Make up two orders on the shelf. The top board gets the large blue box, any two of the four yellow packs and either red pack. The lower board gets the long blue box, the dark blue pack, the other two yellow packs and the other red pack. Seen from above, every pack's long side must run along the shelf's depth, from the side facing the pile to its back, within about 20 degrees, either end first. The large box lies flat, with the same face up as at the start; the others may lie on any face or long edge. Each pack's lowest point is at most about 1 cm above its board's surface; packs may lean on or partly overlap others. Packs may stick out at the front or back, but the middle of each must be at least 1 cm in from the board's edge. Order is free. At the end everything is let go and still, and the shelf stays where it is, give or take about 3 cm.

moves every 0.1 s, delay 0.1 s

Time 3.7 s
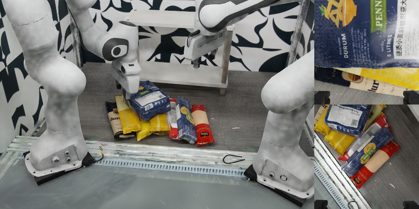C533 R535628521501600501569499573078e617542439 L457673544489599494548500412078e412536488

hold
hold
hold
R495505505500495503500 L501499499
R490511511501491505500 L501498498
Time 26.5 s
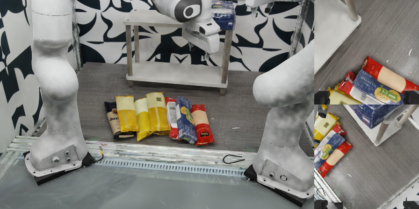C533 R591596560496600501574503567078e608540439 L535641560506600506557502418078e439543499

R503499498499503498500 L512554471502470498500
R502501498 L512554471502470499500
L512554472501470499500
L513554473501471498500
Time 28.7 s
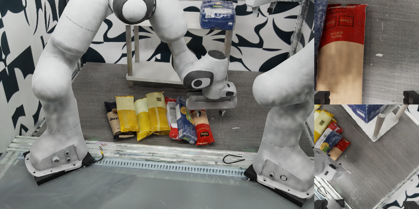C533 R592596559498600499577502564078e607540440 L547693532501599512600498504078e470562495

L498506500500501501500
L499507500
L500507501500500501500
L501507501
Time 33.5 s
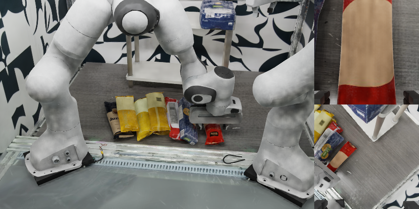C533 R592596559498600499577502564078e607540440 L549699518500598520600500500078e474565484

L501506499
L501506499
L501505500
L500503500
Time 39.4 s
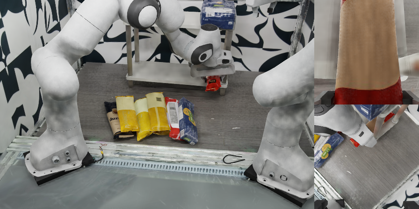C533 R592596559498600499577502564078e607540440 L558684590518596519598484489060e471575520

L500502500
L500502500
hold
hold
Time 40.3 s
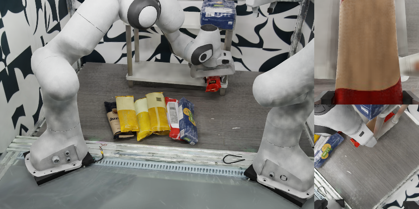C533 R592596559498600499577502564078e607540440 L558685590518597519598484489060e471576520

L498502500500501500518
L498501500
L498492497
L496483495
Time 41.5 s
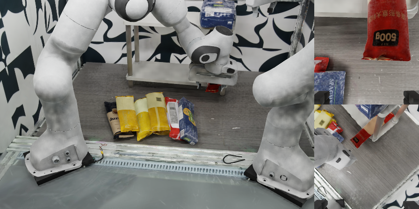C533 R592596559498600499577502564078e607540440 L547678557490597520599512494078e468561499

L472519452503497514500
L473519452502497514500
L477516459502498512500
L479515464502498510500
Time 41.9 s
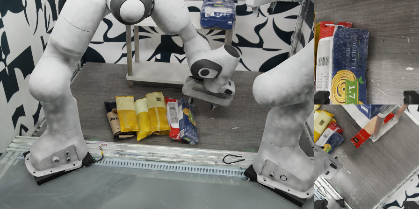C533 R592596559498600499577502564078e607540440 L536685536469593521595532498078e468560490

L483513472502498508500
L486510476501499507500
L491506484501500505500
L493505489501499503500
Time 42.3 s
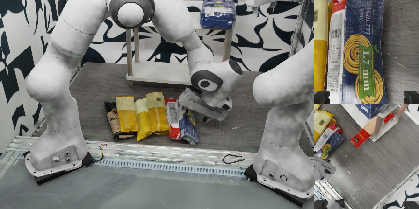C533 R592596559498600499577502564078e607540440 L529690524458588521590543501078e470561486

L497503495
L498502498
hold
hold
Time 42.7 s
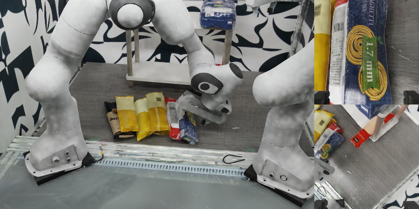C533 R592596559498600499577502564078e607540440 L528691522456587521589545502078e470561485

L498503499
L495506498
L495509498
L495510498
L496509499
L496509499
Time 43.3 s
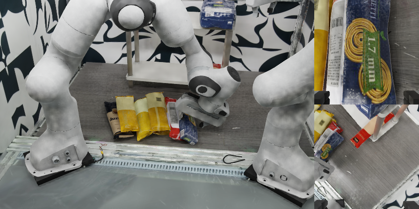C533 R592596559498600499577502564078e607540440 L526694522456587521589545502078e471562485

L496509500
L496509500
L501507500
L506505500
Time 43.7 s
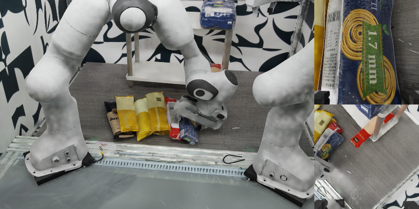C533 R592596559498600499577502564078e607540440 L524698521456587522589545502078e472563485

L509503500
L509501500
L510501500500501499500
L511502500500501497500
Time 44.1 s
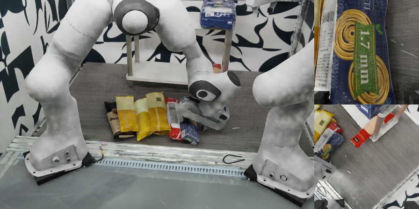C533 R592596559498600499577502564078e607540440 L527698521456587522589545502078e474565485

L509506500500500493500
L508508500500499489500
L503508500500499487500
L500505499501499487500
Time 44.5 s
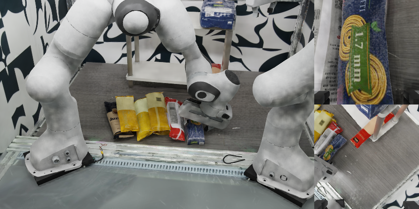C533 R592596559498600499577502564078e607540440 L531700522466592522594534502078e474565485

L503503500501498488500
L506504500501497490500
L508506500501496491500
L508506499501496492500
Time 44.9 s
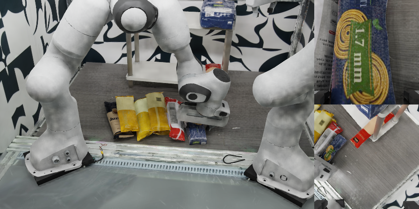C533 R592596559498600499577502564078e607540440 L533702522480596521598519507078e472564485

L504505499500498495500
L502502499
hold
hold
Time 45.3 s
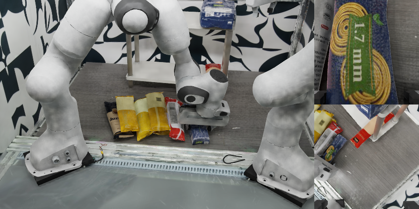C533 R592596559498600499577502564078e607540440 L535703522485597521599513510079e473564485

L500500500500501500460
L500500500500501500460
L501500500500500500460
L500500500500500500460
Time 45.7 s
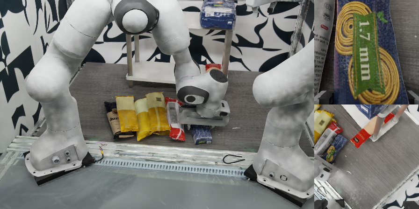C533 R592596559498600499577502564078e607540440 L535703522485597521599513509063e473564485

L500500500500500500460
hold
L500492500
L500484500
L498469500500502499490
L494461501501504500490
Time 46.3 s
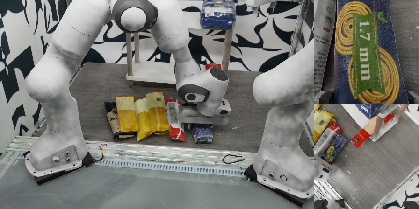C533 R592596559498600499577502564078e607540440 L535698521486597521599512508063e469560485

L490456502501505499490
L489456502501506499490
L491465502501505499490
L492475501501503500490
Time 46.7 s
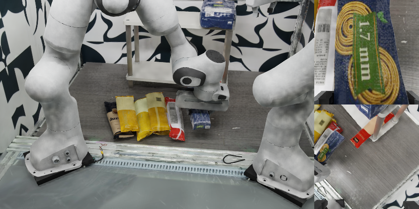C533 R592596559498600499577502564078e607540440 L533683522490597522599510501063e460552485

L497490500
L498497500
L499499501
L499498501
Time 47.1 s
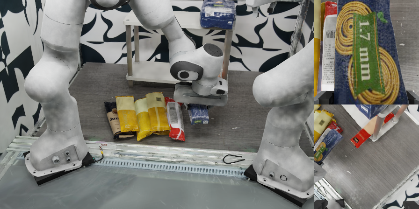C533 R592596559498600499577502564078e607540440 L531679522491597523599510499063e455549485

L500498501
L500498501
hold
hold
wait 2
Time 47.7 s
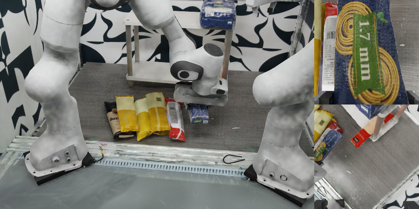C533 R592596559498600499577502564078e607540440 L531678522490597523599510499063e455549486

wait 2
L499500509500501500490
L499500518
L499500535500503499490
L500501544500504498490
L499503554500505498490
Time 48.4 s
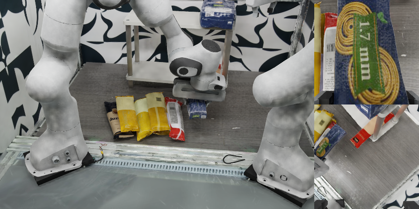C533 R592596559498600499577502564078e607540440 L531678532491597524599510496063e455549488

L499503557499505499490
L500503560499505498490
L501504559499505498490
L501506557500505498490
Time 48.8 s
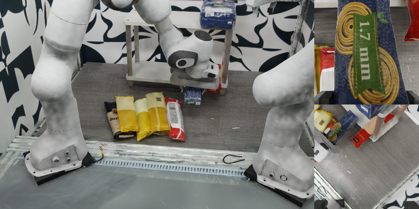C533 R592596559498600499577502564078e607540440 L529678557495597524599508489063e458553497

L502506555499505499490
L508508549499503499490
L513510544
L516513535
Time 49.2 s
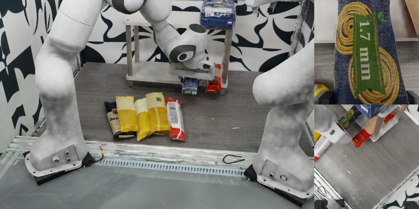C533 R592596559498600499577502564078e607540440 L530680579497597524598507484063e462559507

L516513530
L512510525
L510508521
L508506514
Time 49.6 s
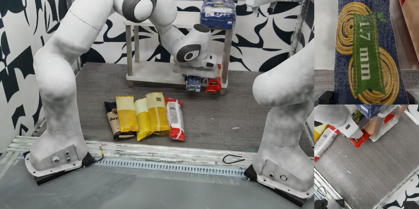C533 R592596559498600499577502564078e607540440 L535684592497597524598507484063e467567514

L506505510
L503503505
L501502502
L501502500
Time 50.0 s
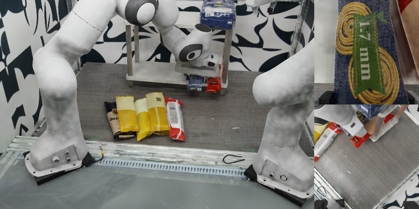C533 R592596559498600499577502564078e607540440 L537685595497597524598507484063e468570516

L501502500
L500502501
hold
hold
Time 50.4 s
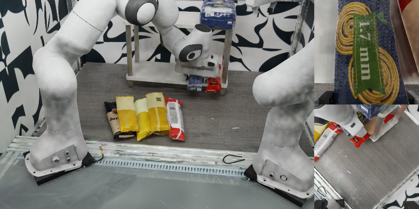C533 R592596559498600499577502564078e607540440 L537686595497597524598507484063e468570517

hold
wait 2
L500501500500501500515
L499502500500501500515
R489507498501501499500 L499502500500500499515
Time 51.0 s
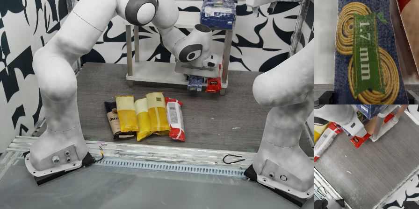C533 R592596559498600499577502564078e607540439 L537686595498597524598507483069e468570517

R478515496501502499500 L498502500
R469522493502503499500 L498491495
R469523493502503499500 L498480491
R462527492503504499500 L492473470498501501500
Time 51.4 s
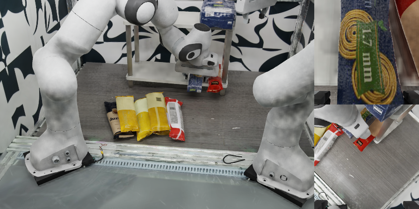C533 R583602557500600501579499561078e606540439 L537683595499597524598505483077e467568516

R454533491503505498500 L486476452498502502500
R450537490504505498500 L459479455497503501500
R451536490504505498500 L436478472497504501500
R450535491504505498500 L418478494496504500500
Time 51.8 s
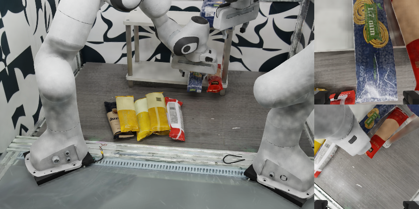C533 R564616553503600506583494556078e604540440 L528672580499598520598506480077e457555507

R450536491503505498500 L422479497496504500500
R450536492503505499500 L427480497496504500500
R451536492504505499500 L426480497496503500500
R450535491504505498500 L423479498496503500500
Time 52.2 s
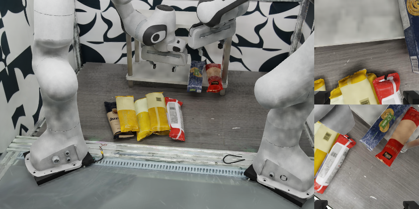C533 R543630548506599511587490549078e598537448 L495663580500599515597504474077e434542503

R450536490503505497500 L424479498496504501500
R450536492503505498500 L426479497496504501500
R450535493504505498500 L426479497496504501500
R450535492504505498500 L426479497496504501500
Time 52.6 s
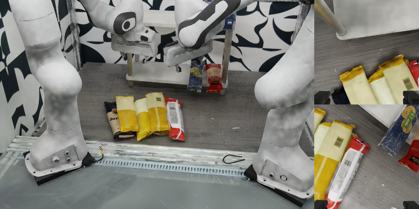C533 R521646543509598515590485542078e587536461 L464653580500600510595503470077e411537493

R450535492504506497500 L426479497496504501500
R450535494504506498500 L431480497496504500500
R449536494504505498500 L435482497496503500500
R449536493503505498500 L444486498497503501500
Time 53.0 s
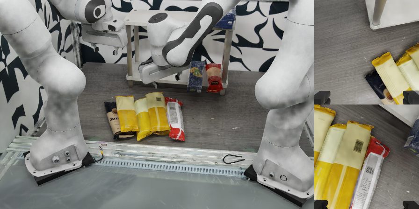C533 R500661539513597520592480534078e574540480 L433643580501600505594501465077e393538480

R450535492503505497500 L452488498497503501500
R451534493504505497500 L465491498497502501500
R452533494504505497500 L473493498
R457530495504504498500 L480495498499502501500
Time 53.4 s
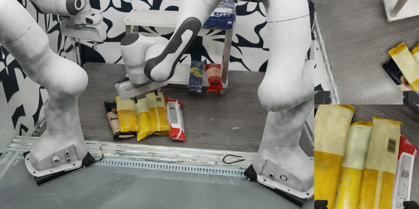C533 R479676534518596523594476526078e558551494 L414638580501600502593500462077e387540472

R461526496503504498500 L480496498
R472519497502503498500 L488498498
R478515498502502498500 L497500498
R482513500502502499500 L503502498
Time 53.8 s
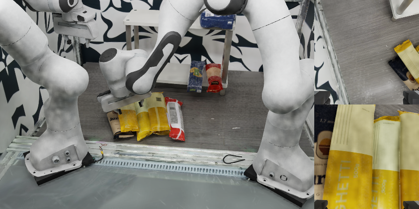C533 R465686532521594526594473521078e544563498 L408636580501600501592500461077e385541470

R482514499502502499500e486519506 L501503498
R489509499e492513506 L499502499
R496502501
R502498502
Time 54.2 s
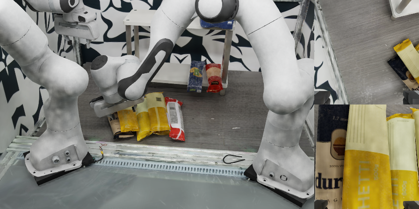C533 R459690531523593527594472518078e539568500 L408636580500600501592500461077e385541470

R502499501
hold
hold
hold
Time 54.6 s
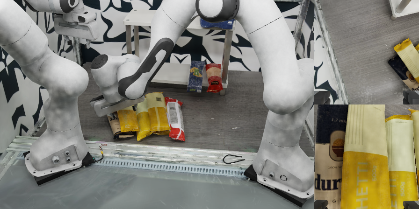C533 R459690531523593527594472518078e540568500 L408636579500600501592500461077e385541470

hold
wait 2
R499502508497499502500
R499503517495497505500
R499504526493496507500
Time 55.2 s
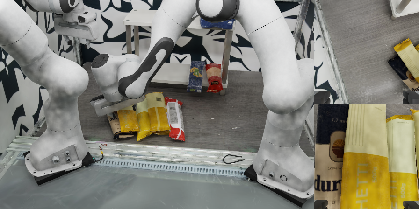C533 R459690533521594525594474520078e541568501 L408636579500600501592500461077e385541470

R500505526493495507500
R498504517494496506500
R498503511496497504500
R498501504
